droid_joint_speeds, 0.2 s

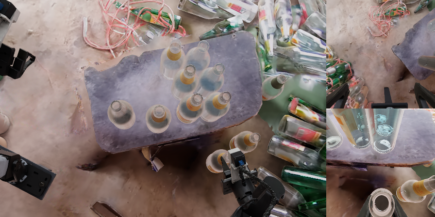R joints -6 87 20 20 -40 -33, 306 -231 47, 59 58 -56, 70 -72 -2, 28. L joints 12 78 98 -84 6 12, 278 350 313, 45 -1 -89, -2 -100 0, 93. Camera 168 -89 1078, 18 9 -98, 45 -90 0

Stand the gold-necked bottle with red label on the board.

[0.00, -0.01, -0.01, 0.00, 0.01, 0.00, 1.00, 0.00, 0.00, 0.00, 0.00, 0.00, 0.00, 0.00]
